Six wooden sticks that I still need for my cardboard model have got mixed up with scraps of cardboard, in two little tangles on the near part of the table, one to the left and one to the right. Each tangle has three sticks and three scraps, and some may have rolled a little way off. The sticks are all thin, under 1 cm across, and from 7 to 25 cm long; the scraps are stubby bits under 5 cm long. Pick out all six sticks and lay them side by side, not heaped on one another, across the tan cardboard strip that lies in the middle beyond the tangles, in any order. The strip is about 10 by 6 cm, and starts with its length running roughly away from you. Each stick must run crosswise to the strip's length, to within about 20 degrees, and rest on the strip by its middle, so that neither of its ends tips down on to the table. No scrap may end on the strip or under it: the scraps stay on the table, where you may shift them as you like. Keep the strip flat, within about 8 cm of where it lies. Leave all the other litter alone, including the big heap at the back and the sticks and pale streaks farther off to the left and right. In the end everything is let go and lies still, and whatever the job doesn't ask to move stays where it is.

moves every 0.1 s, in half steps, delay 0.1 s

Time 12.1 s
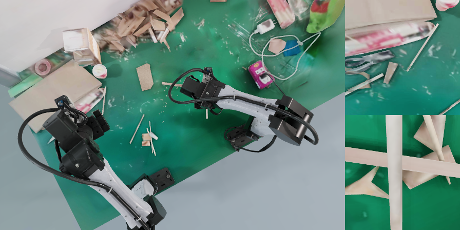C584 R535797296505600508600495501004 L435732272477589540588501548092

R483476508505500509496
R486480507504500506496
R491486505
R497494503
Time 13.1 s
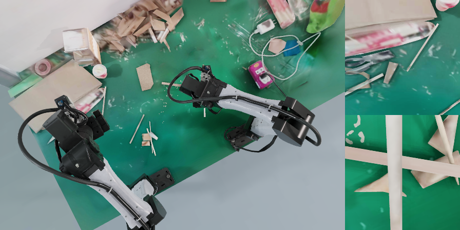C584 R530792299499599511600501506004 L435732272477589540588501548092

R458500516495448496496
R460502515494444495496
R458502516492442494496
R456502515492442494496
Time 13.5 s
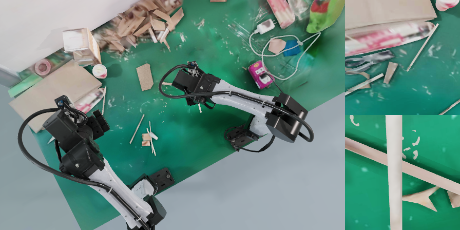C584 R522790302496599510595501531004 L435732272477589540588501548092

R457504513492442494496
R459506514494442493496
R459508514494440495496
R459510514494440493496
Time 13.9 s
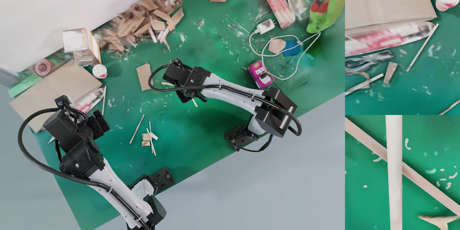C584 R515788305495600508583500556004 L435732272477589540588501548092

R457512513493440492496
R456514515493442492496
R456514515492442494496
R457516513494442495496
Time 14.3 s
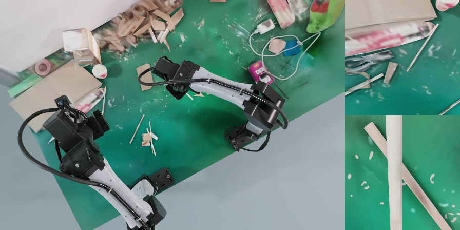C584 R507787309496600506564499577004 L435732272477589540588501548092

R457518513494442495496
R457522513493440492496
R457524513493440492496
R455528513494440493496
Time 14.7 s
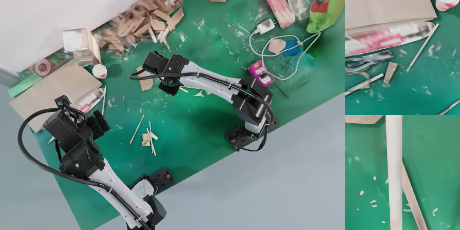C584 R499787312496600504540498592004 L435732272477589540588501548092

R455528513494440493496
R455530513494442493496
R457532513494442493496
R458532512494442493496
